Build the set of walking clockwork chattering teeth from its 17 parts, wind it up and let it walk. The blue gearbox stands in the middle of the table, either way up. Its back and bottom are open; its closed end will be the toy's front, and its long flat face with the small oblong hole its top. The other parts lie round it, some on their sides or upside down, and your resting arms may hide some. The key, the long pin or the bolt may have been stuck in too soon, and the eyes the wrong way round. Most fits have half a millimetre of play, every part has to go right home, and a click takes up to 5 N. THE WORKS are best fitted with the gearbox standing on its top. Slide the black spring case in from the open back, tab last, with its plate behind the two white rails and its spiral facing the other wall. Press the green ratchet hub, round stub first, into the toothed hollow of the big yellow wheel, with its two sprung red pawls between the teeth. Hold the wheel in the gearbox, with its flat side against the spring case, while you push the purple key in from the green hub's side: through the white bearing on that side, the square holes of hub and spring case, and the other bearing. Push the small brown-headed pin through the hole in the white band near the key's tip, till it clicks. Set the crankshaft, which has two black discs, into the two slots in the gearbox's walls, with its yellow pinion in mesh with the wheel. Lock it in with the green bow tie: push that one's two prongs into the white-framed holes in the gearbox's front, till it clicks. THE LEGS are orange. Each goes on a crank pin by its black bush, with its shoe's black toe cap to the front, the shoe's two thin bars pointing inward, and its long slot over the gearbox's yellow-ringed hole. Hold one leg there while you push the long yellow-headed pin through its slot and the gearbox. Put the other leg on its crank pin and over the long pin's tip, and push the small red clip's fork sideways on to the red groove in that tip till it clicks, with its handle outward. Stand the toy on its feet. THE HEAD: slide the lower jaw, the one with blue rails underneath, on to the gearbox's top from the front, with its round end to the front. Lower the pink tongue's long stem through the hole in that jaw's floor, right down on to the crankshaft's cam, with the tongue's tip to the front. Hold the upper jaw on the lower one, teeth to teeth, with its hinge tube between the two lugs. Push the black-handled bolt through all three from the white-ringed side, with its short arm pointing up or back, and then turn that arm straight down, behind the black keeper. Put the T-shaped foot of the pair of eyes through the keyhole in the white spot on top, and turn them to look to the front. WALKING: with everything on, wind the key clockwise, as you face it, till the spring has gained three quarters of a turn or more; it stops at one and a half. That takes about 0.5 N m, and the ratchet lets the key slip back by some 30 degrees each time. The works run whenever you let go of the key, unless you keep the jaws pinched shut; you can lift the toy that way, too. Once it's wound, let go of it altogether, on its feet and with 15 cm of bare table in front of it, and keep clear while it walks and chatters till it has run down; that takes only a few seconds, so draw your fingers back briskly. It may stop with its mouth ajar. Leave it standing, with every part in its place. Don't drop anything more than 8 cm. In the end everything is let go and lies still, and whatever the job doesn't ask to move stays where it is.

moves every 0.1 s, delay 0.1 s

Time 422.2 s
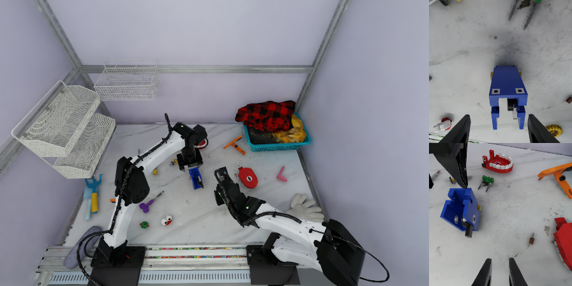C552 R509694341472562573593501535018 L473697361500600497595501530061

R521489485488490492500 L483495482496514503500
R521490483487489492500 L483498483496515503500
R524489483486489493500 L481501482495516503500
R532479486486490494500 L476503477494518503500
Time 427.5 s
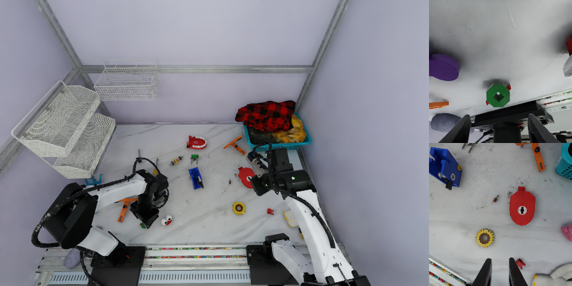C552 R540673334476587543587500550018 L425715306475591468579500438061

L501514502502500497500
L503510505503500497500
L503510505503500498500
L502510504502501498500
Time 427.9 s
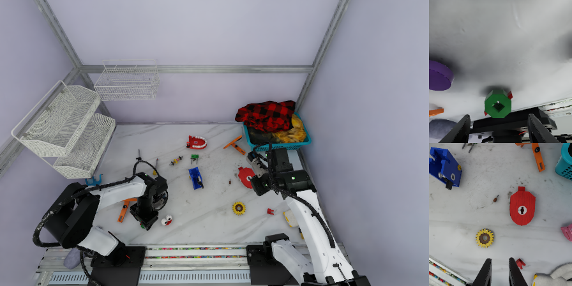C552 R540673334476587543587500550018 L424718305476592468579500439061

L501512502
L501511502
L502508503502500498500
L502506504503500498500
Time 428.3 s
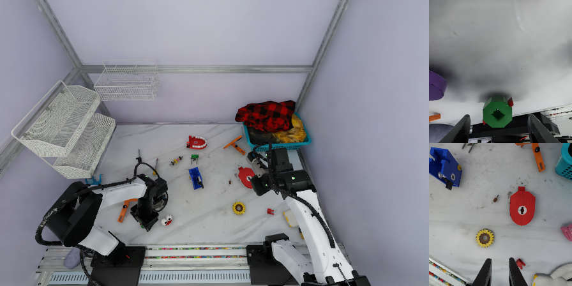C552 R540673334476587543587500550018 L424721304476591468579499438061

L503504505503500498500
L502503504
L503503505
L503503504
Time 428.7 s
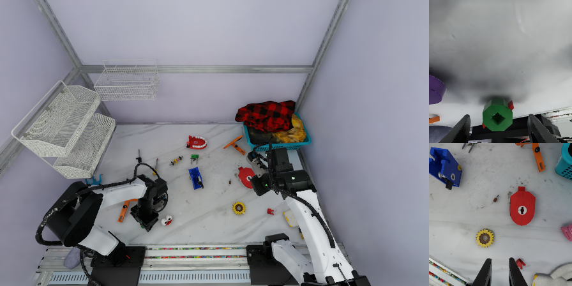C552 R540673334476587543587500550018 L424721305476592468579499439061

L502502504
L501501502
hold
hold
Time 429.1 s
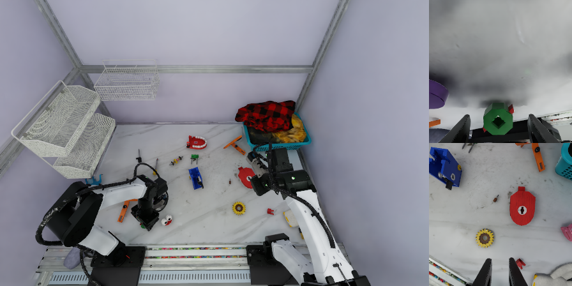C552 R540673334476587543587500550018 L424722305477592470579499439061

hold
L500499500500500500460
L500499500500500500460
L500499500500500500460
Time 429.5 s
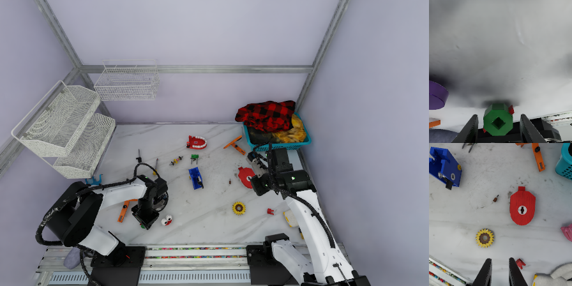C552 R540673334476587543587500550018 L424722305477593470579499439036

L500499500500500500472
L500499500500500500472
L500499500500500500472
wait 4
R511493499500504500500 L500489500
R523485498500508500500 L500478501
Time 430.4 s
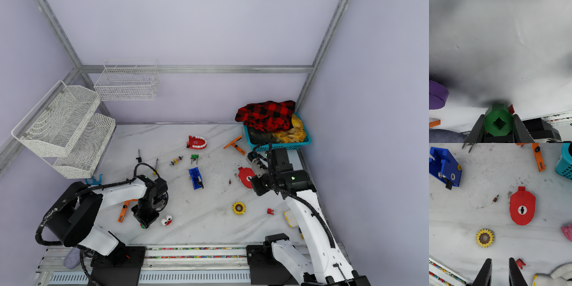C552 R540673334476587543587500550018 L424722305477593470579499439029

R537476497500513500500 L508469508501502499490
R544466494500515501500 L516464516503503498490
R540466492500513501500 L524469520503505498490
R533473489498510501500 L529474520503506498490
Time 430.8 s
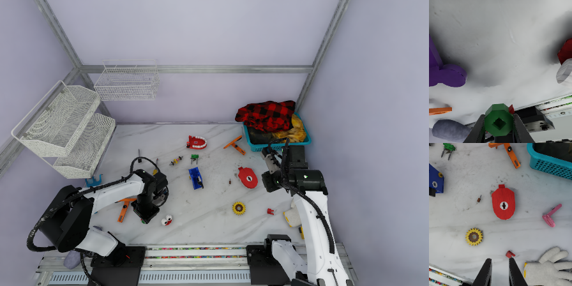C552 R553666335485586549594498533018 L427714310480594474578500438029

R527479489496507502500 L531479520503506498490
R522483490496506502500 L533484520503505498490
R519483491497505503500 L535487521503505498490
R515485492498504503500 L537488521504505497490
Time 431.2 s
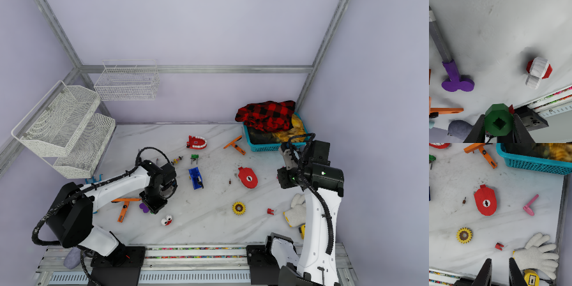C552 R564659334492586550598497520018 L437706317482597481573500432029

R508488493498502503500 L528493515503503498490
R502492495 L530494514503502498490
R496496496498498502500 L534494515504503497490
R495497496499498502500 L543493520505504496490
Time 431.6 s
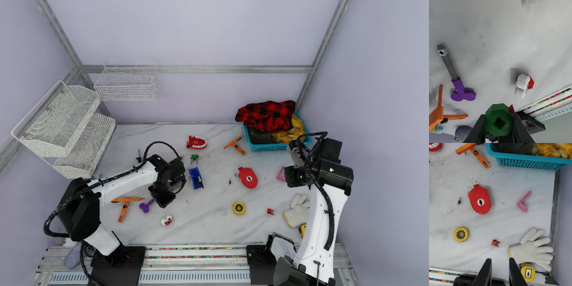C552 R569656332494587549599498516018 L446703322484598486569501428029

R496497497 L534496515504503497490
R496496497 L535497514504502496490
R497496498 L538498513504503496490
R498497499 L547497516506504495490
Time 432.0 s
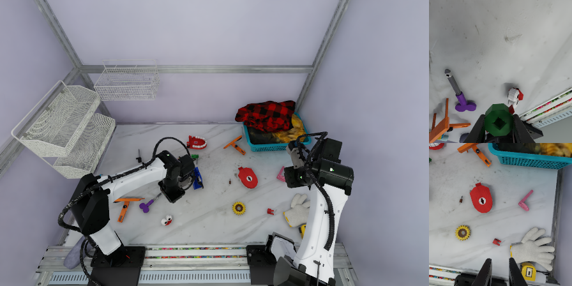C552 R568656332493587549599499517018 L456701327487599491565501424029

L538499512505503495490
L538501511505502495490
L542501511505502494490
L553501514506504493490
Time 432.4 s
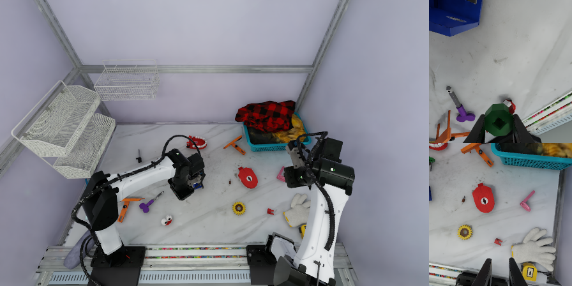C552 R567655332491587549598500518018 L467700329491599495561502421029

L544502511505503494490
L544504509505503493490
L545504508505503493490
L555504508506504491490
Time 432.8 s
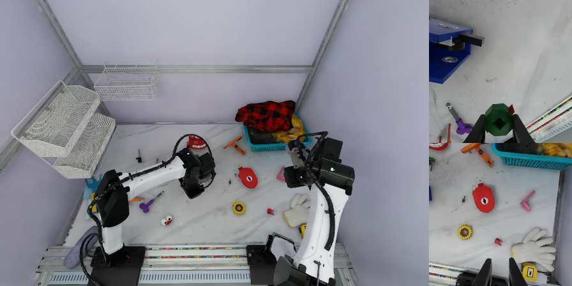C552 R567655332491587548598500518018 L478699331495600498557502418029

L547505507506503492490
L547506505505502492490
L548506504505502491490
L557507504506503490490
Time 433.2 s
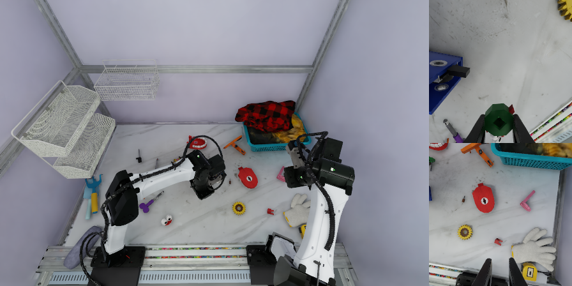C552 R567655332491587549598500518018 L489700332500600502553502415029

L547507501505503491490
L548508500505503491490
L549509499505503490490
L558510499506504489490
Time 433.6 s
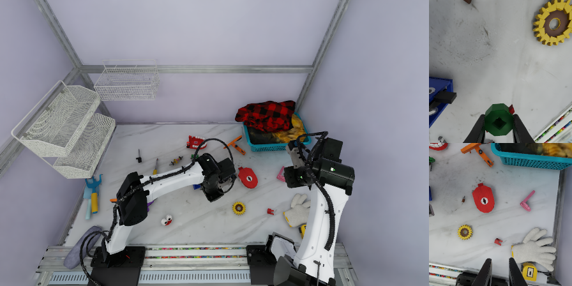C552 R567655332491587549598500518018 L500702331505600505548502412028

L549509498505503490490
L549510496504503490490
L549511495504502489490
L555512494505503488490
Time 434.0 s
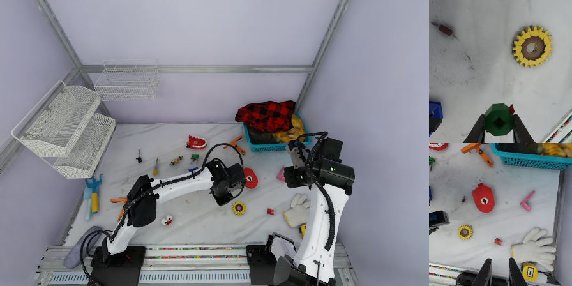C552 R567655332491587549598500518018 L511705328510599507544502410029

L547511494504502490490
L543512495504502490490
L539511497503501490490
L538511498503501490490
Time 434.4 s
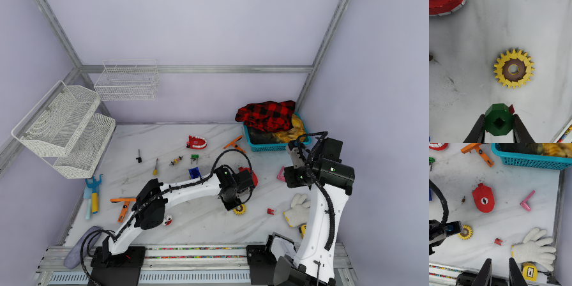C552 R567655332491587549598500518018 L520709325515599508540501408029

L537511497503501490490
L532508497503501491490
L527508499503500492490
L523509501502499493490
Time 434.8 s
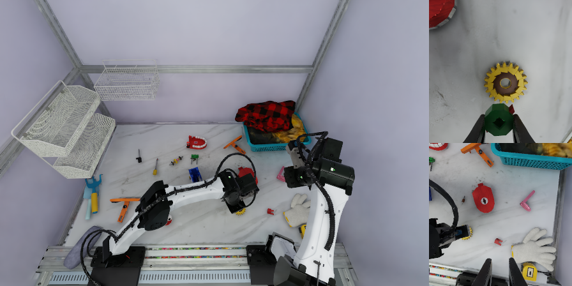C552 R567655332491587549598500518018 L525712324518598509538501407029

L521512502502499494490
L519515501502499494490
L518516500501499495490
L517516499501499495490
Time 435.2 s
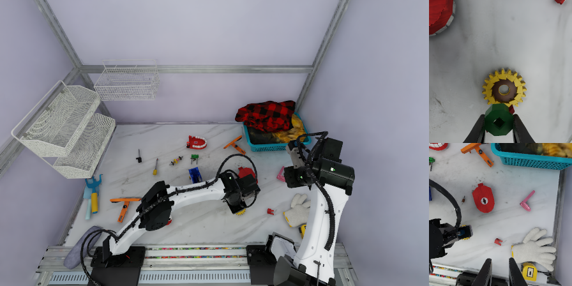C552 R567655332491587549598500518018 L526714324520598509538501407029

L516514499501499495490
L515513499501499496490
L514511498501499496490
L514509498501499496490
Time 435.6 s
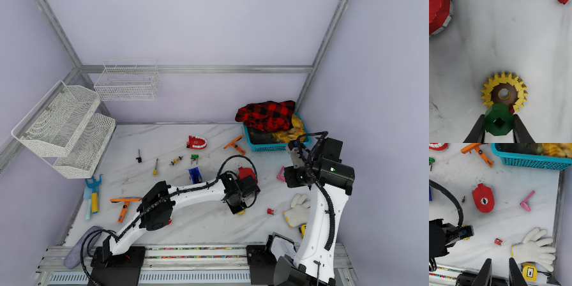C552 R567655332491587549598500518018 L527715324521597510538501407029

L514509498501499496490
L514509498501499496490
L512508498501500497490
L508506499
